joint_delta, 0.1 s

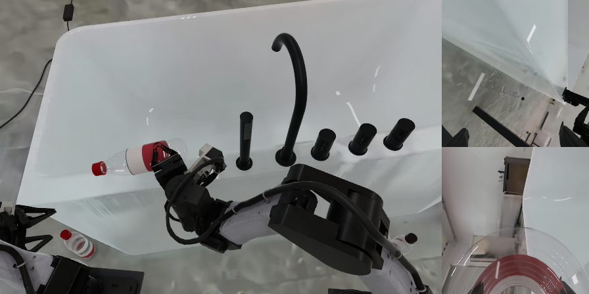R joints 70 128 67 53 38 87, 287 184 692, 84 53 -10, -2 -16 -99, 58. L joints 82 111 48 -66 43 42, 134 449 594, 60 -54 -58, 52 -29 80, 74. Camera -84 -4 1285, 56 8 -83, 9 -100 -4

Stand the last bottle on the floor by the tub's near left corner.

R513529488520511559490 L466451512438543468501
